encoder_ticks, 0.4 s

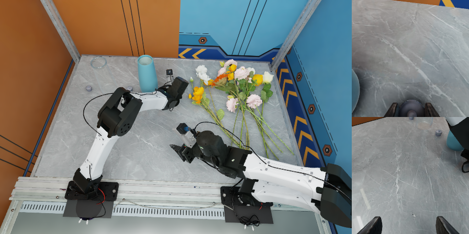R joints 62 57 25 3 6 3, 170 -24 140, 50 72 -48, 82 -57 1, 59. L joints -39 136 93 -3 -37 -33, 512 21 27, 82 11 -57, 16 -99 3, 29. Camera -139 -12 837, 51 0 -86, 3 -100 2
2748,2694,2337,2078,2114,2080,59,1605,3591,3109,2018,1627,1671,29

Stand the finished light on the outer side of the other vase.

2748,2694,2337,2078,2114,2080,60,1605,3593,3110,2010,1626,1671,44
